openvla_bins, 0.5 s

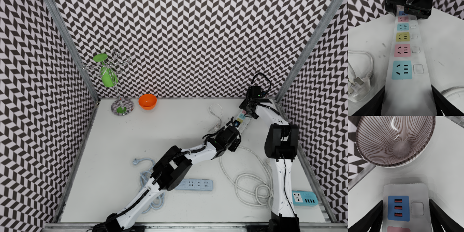R 450 -37 1114, 26 8 96, 75 61 -25, 73. L 301 112 996, 51 -14 85, 78 49 -39, 70. Camera 883, -1 -62 -79

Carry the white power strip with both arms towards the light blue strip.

128 128 127 128 128 128 86 129 128 127 128 128 128 80
